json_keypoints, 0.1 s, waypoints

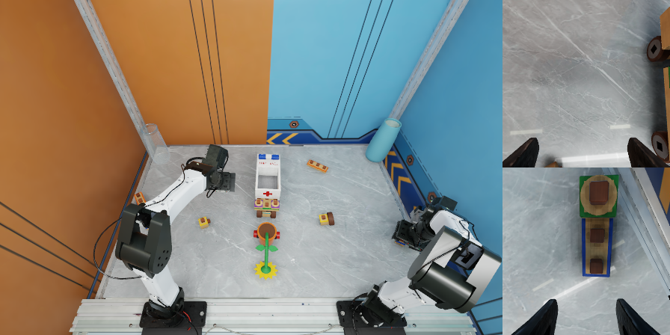R 215 -473 53, 19 -4 -98, -51 -86 -6, 56. L 413 184 136, 51 -4 -86, -7 -100 1, 84. Camera -135 58 871, 65 1 -76, 0 -100 -1
{"right": {"points": [192.2, -467.7, 170.9, 234.2, -440.3, 55.4, 195.6, -505.6, 50.9]}, "left": {"points": [352.2, 188.8, 239.1, 409.5, 131.8, 136.2, 416.6, 236.0, 135.4]}}

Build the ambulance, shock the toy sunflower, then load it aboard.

{"right": {"points": [197.1, -475.3, 168.5, 243.2, -458.2, 52.7, 203.5, -522.7, 52.1]}, "left": {"points": [352.9, 187.7, 239.2, 410.6, 131.9, 135.9, 417.4, 235.9, 136.1]}}
